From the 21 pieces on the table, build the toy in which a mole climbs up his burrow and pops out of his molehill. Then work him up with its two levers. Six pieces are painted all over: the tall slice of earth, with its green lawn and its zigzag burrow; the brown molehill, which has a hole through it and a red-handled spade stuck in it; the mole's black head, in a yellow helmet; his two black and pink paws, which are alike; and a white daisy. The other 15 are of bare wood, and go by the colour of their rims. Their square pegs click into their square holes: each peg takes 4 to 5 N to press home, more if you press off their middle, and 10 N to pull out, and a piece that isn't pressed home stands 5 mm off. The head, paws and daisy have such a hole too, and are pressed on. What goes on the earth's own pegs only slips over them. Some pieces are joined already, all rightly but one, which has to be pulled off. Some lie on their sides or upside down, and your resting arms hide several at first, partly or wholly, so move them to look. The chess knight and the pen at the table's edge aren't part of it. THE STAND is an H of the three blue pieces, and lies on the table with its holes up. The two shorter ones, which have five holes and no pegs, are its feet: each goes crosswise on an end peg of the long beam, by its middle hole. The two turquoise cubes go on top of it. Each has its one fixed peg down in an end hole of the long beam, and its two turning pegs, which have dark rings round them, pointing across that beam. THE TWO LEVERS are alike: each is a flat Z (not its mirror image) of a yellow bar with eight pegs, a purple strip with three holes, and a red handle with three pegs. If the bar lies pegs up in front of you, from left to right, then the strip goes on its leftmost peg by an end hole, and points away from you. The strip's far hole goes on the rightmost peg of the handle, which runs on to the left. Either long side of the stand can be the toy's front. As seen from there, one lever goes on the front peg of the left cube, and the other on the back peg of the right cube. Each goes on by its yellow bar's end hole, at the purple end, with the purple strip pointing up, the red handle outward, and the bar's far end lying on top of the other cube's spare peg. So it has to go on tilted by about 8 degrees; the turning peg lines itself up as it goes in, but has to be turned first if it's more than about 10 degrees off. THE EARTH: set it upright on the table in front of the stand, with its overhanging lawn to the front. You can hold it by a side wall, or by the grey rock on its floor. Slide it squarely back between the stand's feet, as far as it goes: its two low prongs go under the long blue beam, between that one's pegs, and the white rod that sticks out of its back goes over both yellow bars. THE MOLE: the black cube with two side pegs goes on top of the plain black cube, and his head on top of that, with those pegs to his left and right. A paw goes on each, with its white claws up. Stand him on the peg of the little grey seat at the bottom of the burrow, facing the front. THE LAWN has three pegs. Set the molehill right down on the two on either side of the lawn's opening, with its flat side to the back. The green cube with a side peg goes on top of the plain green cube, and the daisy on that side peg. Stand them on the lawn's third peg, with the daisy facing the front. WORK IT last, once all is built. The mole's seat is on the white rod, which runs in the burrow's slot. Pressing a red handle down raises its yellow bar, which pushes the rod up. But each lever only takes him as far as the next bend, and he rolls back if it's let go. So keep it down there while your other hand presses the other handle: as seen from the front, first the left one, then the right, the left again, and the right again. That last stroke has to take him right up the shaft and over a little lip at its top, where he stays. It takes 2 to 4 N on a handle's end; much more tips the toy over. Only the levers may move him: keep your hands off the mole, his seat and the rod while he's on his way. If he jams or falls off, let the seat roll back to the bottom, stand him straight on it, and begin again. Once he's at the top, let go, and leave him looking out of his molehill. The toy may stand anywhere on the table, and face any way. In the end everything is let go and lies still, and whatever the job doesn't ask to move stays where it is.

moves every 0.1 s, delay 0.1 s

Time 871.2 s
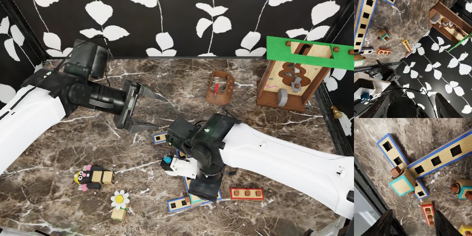C558 R517656287503599489538509592057 L489618322586551504535436569064

R508492507494530498500
R508492508494530497500
R508491509494530497500
R507491509494530497500
